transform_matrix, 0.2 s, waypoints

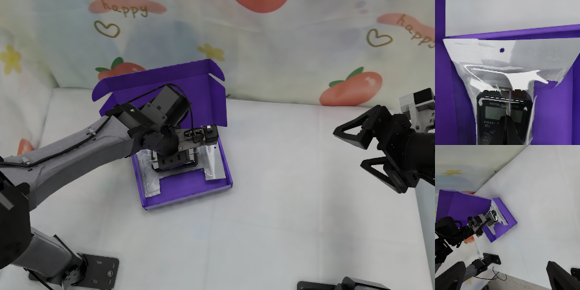R 254 -236 298, 33 53 -78, -32 -71 -62, 92. L 296 90 66, 16 -28 -95, -95 -31 -7, 2. Camera 36 -23 786, 37 4 -93, 11 -99 0
right matrix: 0.889 -0.322 0.325 0.254 -0.454 -0.714 0.533 -0.236 0.061 -0.621 -0.781 0.298; gripper: 0.092
left matrix: 0.279 -0.947 0.161 0.296 -0.907 -0.315 -0.281 0.090 0.317 -0.068 -0.946 0.066; gripper: 0.002

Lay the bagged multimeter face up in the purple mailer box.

right matrix: 0.893 -0.320 0.317 0.253 -0.444 -0.742 0.502 -0.241 0.074 -0.589 -0.805 0.292
left matrix: 0.311 -0.946 0.088 0.279 -0.924 -0.322 -0.204 0.110 0.221 -0.018 -0.975 0.040; gripper: 0.000
